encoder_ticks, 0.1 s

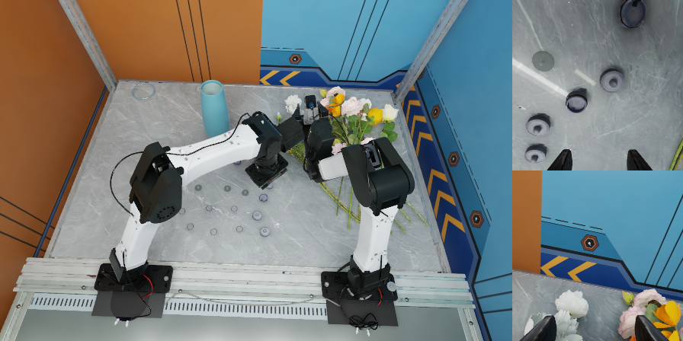R joints 19 116 51 65 17 -11, 514 -175 151, 100 4 -1, 4 -98 21, 59. L joints -53 122 109 -69 -1 -94, 267 -51 98, 8 -10 -99, 64 -75 13, 41. Camera -139 -12 837, 51 0 -86, 3 -100 2
2267,3369,2626,2785,2241,1918,59,1440,3439,3292,1258,2041,981,41

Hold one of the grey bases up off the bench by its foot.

2252,3408,2642,2920,2250,1946,60,1439,3477,3290,1221,2042,928,42
